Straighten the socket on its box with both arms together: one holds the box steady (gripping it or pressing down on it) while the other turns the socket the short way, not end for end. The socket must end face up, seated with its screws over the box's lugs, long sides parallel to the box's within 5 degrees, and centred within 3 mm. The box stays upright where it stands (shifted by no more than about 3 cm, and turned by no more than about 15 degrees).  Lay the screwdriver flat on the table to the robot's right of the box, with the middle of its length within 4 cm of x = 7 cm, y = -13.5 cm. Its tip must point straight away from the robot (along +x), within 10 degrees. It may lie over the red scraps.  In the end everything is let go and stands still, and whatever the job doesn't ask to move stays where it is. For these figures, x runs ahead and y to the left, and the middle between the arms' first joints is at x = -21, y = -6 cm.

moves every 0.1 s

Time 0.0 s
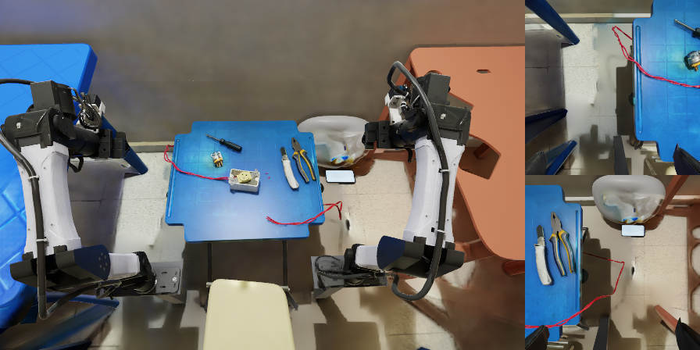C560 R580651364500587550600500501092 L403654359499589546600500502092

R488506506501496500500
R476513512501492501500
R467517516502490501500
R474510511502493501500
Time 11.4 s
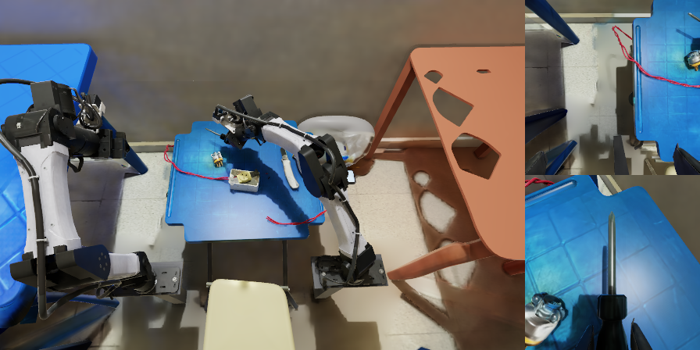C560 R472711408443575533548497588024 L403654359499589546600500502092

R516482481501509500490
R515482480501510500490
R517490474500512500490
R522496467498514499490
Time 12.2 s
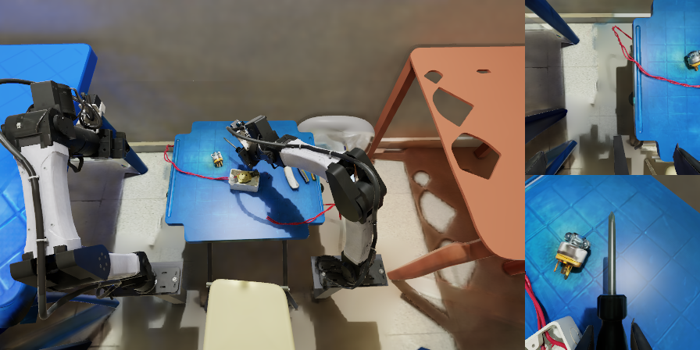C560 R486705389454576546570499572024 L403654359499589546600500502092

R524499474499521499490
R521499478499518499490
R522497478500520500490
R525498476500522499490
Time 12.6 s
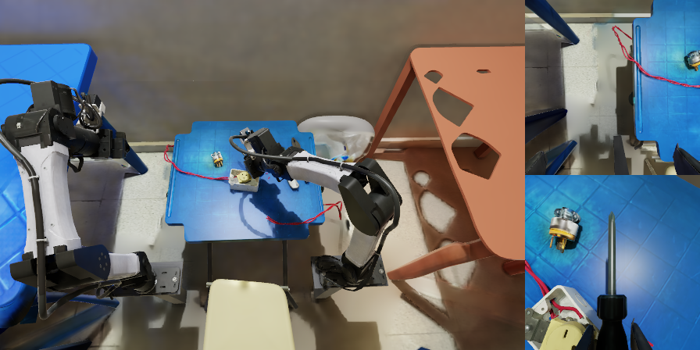C560 R493705380463577552581500558024 L403654359499589546600500502092

R522499478500519499490
R523499477500520499490
R527500474500522499490
R524501477500519498490
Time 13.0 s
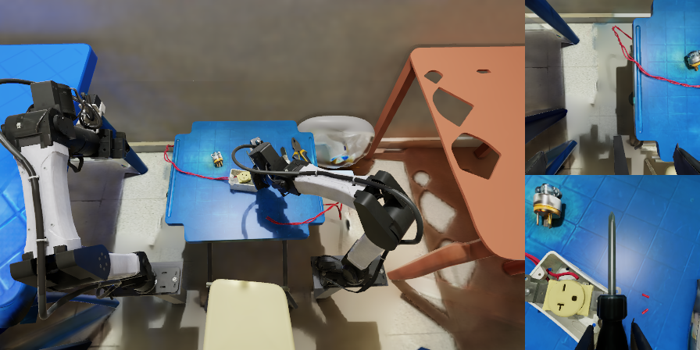C560 R500705370473578556590501543024 L403654359499589546600500502092

R525499478500521499490
R527500476500522499490
R524501478500520498490
R523507480502521500490
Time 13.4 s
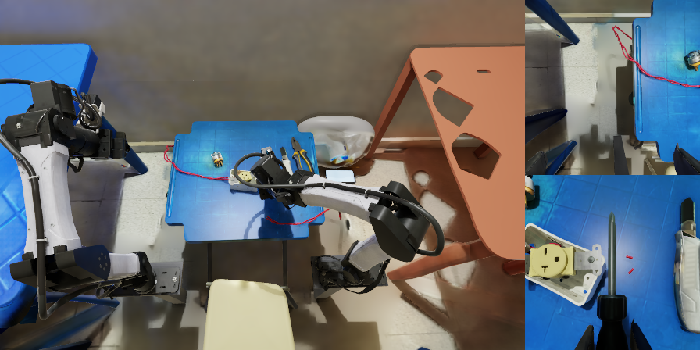C560 R507706362483580558596501527024 L403654359499589546600500502092

R524514479502524501490
R521514483502520500490
R513518494503516501490
R507520502505512502490
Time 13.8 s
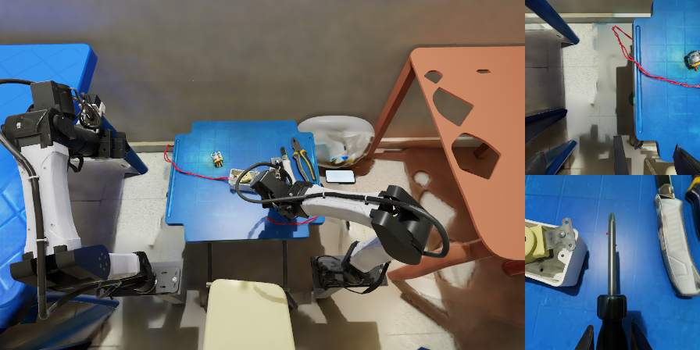C560 R511710357490579560599505511024 L403654359499589546600500502092

R505525502504509501490
R506528500502507498490
R507525500501505496490
R507521499500504494490
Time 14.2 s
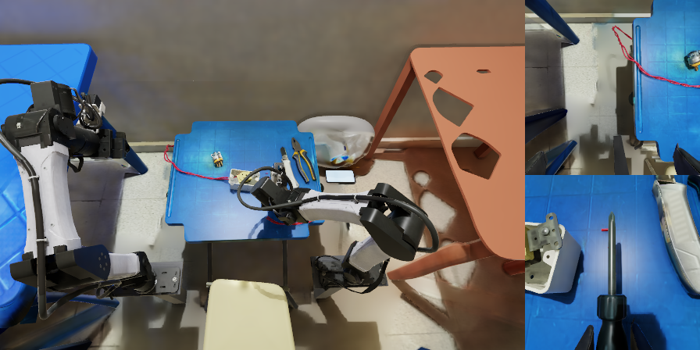C560 R511716357490577563600509505024 L403654359499589546600500502092

R507518499499502492490
R507517499499502492490
R507516499499501492490
R507515499499501492490
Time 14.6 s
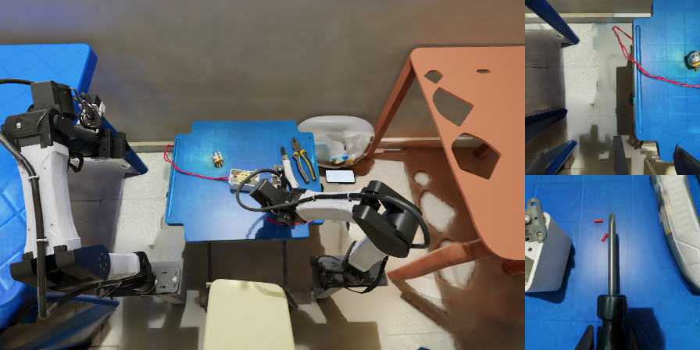C560 R512720356493579561600506504024 L403654359499589546600500502092

R506513500499501493490
R506512500500501493490
R506512500500501493490
R506510500500501494490
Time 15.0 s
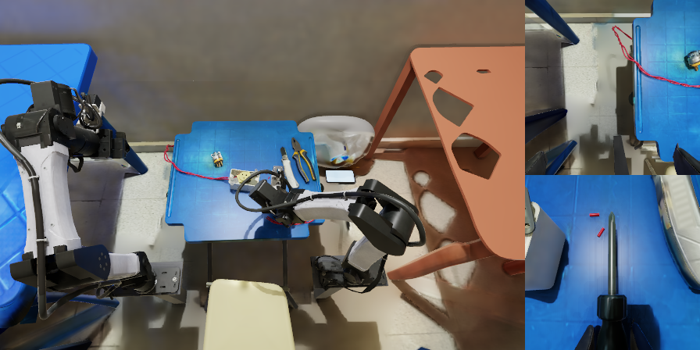C560 R512721356495580560600504503024 L403654359499589546600500502092

R505509500500501494490
R505508500500500495490
R505508500500500495490
R505507500500500494490
R505507500500501495490
